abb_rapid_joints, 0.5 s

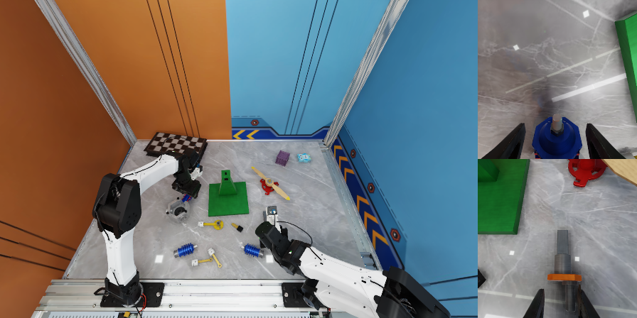R joints 48 60 17 -9 28 35, 218 -175 35, 69 8 -72, 8 -100 -3, 33. L joints -20 119 94 -63 0 3, 374 170 37, -2 0 -100, -41 -91 0, 63. Camera -54 -64 796, 64 1 -77, 0 -100 -1
T_ROB_R: MoveAbsJ [48.3,60.5,17.4,-9.4,27.9,34.7], vmax, fine, tool0;
T_ROB_R: g_MoveTo 33.2;
T_ROB_L: MoveAbsJ [-20.0,119.1,94.0,-62.7,0.3,3.4], vmax, fine, tool0;
T_ROB_L: g_MoveTo 62.8;

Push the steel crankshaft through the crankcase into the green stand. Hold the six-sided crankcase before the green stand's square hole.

T_ROB_R: MoveAbsJ [47.4,62.4,15.0,-6.8,28.3,34.0], vmax, fine, tool0;
T_ROB_R: g_MoveTo 32.3;
T_ROB_L: MoveAbsJ [-20.1,117.3,91.4,-60.8,0.5,3.3], vmax, fine, tool0;
T_ROB_L: g_MoveTo 62.3;
